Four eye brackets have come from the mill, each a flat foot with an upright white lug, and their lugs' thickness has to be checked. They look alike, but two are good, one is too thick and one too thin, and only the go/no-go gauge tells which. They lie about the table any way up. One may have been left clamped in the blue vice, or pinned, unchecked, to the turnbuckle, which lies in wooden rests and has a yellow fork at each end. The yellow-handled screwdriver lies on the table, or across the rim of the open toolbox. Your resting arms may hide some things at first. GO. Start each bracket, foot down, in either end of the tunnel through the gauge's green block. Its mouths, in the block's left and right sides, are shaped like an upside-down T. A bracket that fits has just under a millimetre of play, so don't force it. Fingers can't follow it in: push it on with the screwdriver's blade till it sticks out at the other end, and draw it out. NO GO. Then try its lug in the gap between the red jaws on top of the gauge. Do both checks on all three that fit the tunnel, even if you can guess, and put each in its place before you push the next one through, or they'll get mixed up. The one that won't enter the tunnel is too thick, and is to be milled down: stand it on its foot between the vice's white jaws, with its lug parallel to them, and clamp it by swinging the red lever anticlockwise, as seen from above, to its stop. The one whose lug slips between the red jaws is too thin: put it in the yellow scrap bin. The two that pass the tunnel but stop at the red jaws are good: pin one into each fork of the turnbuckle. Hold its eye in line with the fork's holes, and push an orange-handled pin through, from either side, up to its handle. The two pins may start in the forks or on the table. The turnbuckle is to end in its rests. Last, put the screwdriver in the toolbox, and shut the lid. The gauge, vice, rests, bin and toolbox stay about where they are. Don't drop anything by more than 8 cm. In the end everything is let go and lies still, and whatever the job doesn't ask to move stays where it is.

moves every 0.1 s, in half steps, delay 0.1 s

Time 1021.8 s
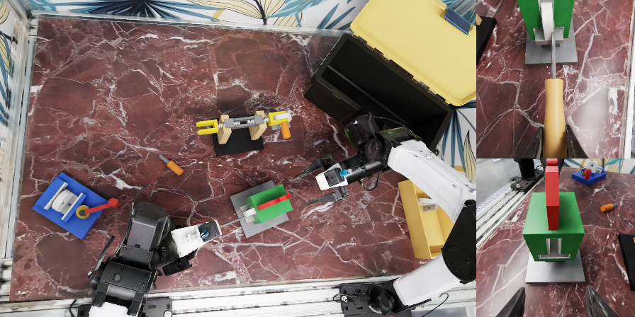C574 R570692280419547465461500592059 L511695254562574526537501407021

L511506515502496504490
L511506515502494504490
L511502517504494504490
L511502519504494504490
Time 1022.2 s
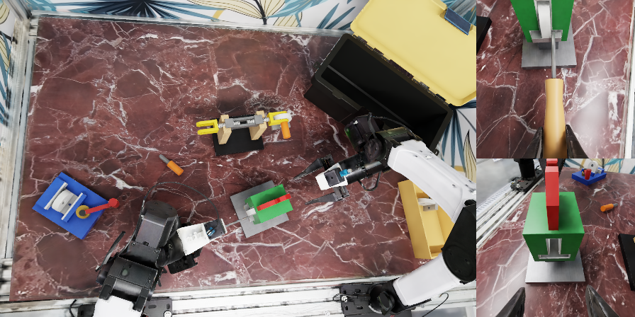C574 R570692280419547465461500592059 L514696254562575524537499407021

L509502518504494504490
L511500521504494504490
L513498521506494504490
L513496523508494502490
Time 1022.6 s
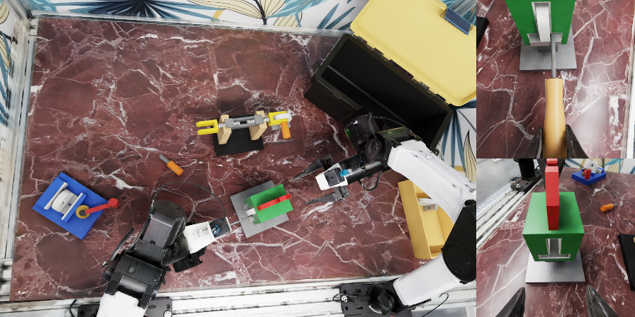C574 R570692280419547465461500592059 L516697254561576523537499407021

L517492527508496500490
L500500500500500500490
L500500500500500500490
hold
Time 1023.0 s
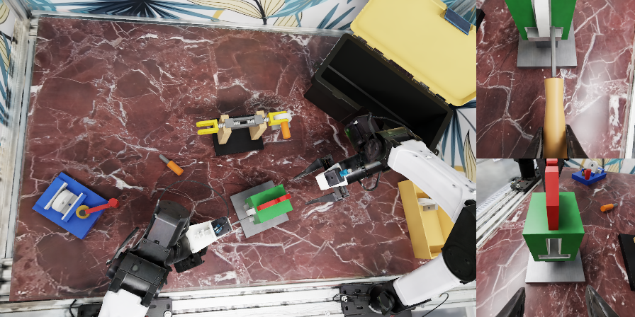C574 R570692280419547465461500592059 L516698254559578522538497408021

hold
L486500493
L475502485500502502490
L467502482
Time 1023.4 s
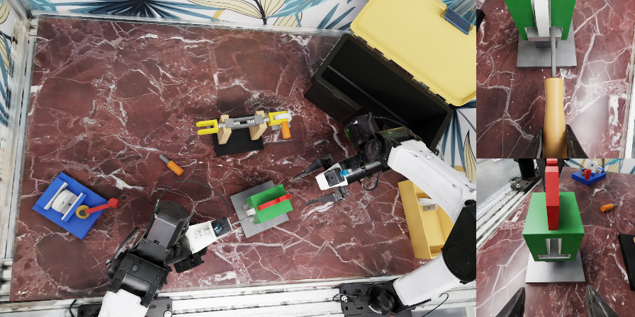C574 R570692280419547465461500592059 L515698254560577523539498408021

L465506478498502502490
L475510483
L487510483
L495512484496504502490
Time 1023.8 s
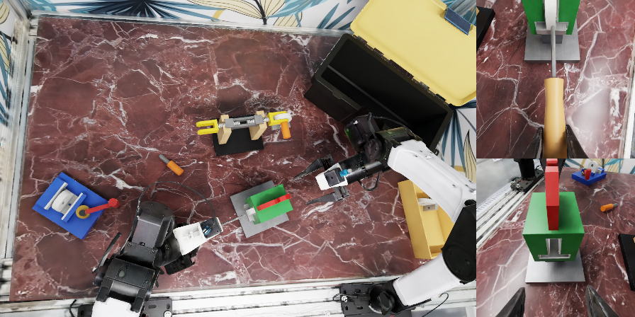C574 R570692280419547465461500592059 L511697254560576525540499408021

L497512484
L497512486
L497512488
L496510490
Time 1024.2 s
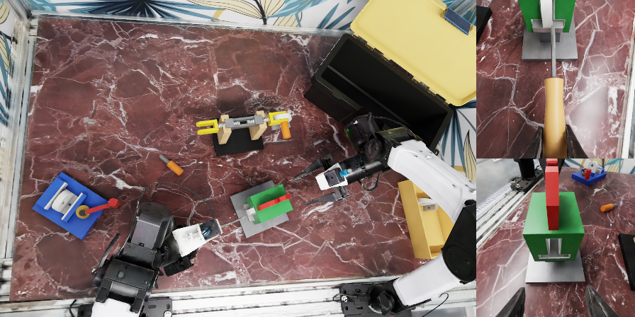C574 R570692280419547465461500592059 L511697253560576524539498408021

L496506494
L498502498
hold
hold
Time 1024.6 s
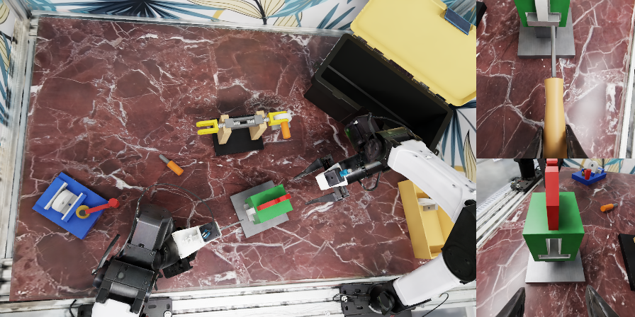C574 R570692280419547465461500592059 L510698252560577522538497408021

hold
L500494506504500502490
L497488512506498504490
L495482518508498506490
L495476524510496508490
L495476524510496508490
L497482520508498506490
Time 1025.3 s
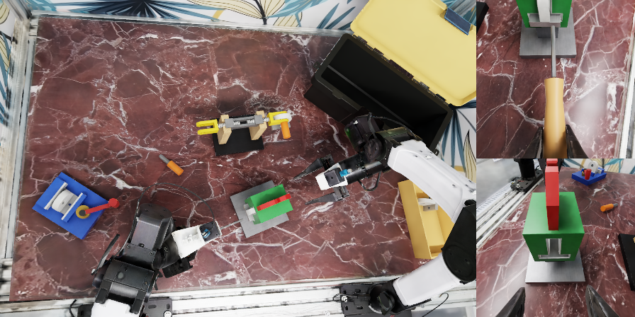C574 R570692280419547465461500592059 L510697252558578523539499408021

L495490514506498506490
L497492512506498504490
L497490514506498504490
L497490514506498504490
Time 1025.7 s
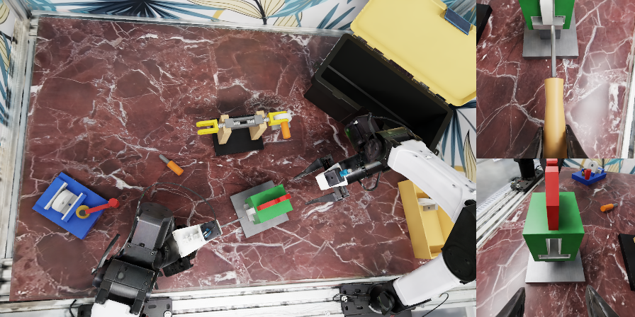C574 R570692280419547465461500592059 L510697253557578524539500408021

L499490512504498502490
L500494508
L500498504
hold
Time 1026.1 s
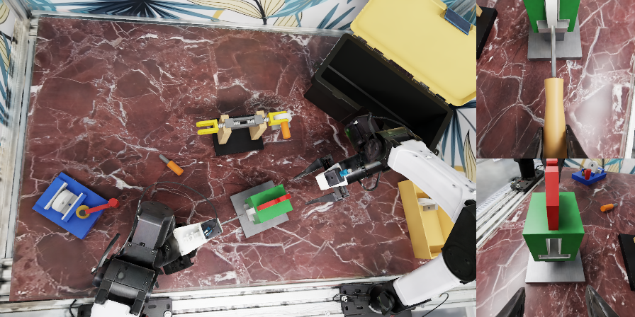C574 R570692280419547465461500592059 L510695254556578526539502408021

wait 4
L506500502
L512500505
L516498509
L515496513
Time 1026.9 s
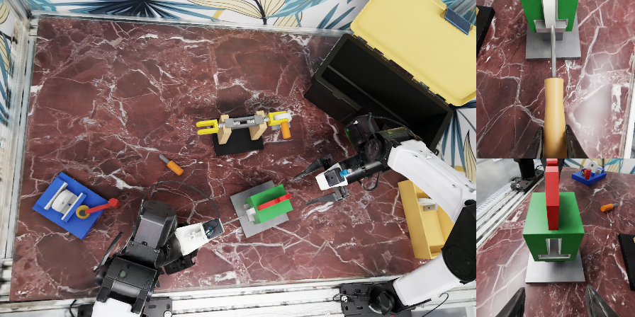C574 R570692280419547465461500592059 L511696254556579525538502408021

L515496515
L517496517
L517496517
L517496517
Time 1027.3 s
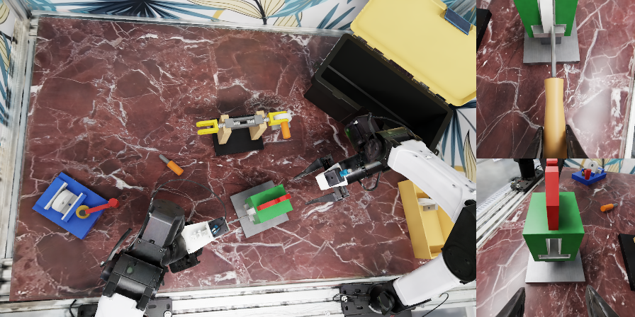C574 R570692280419547465461500592059 L513696255556579524538501407021

L517494517506496498490
L517494519506496498490
L519494519504496498490
L519492521504496498490
